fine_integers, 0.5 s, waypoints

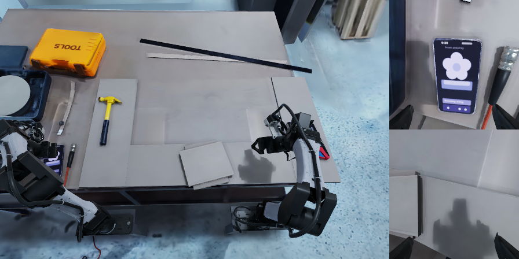R 276 -330 140, 34 36 -87, 23 -93 -29, 91. L 272 593 93, 16 17 -97, 15 -98 -14, 91. Camera -88 -24 985, 46 -3 -89, -3 -100 1
27625,-33046,14001,-27410,-2468,-5437,9115,27205,59276,9270,-29672,-2073,-2653,9128

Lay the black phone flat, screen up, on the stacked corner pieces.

27636,-33061,14016,-27425,-2464,-5429,9180,26558,58850,7444,-29786,-2333,-2323,9180
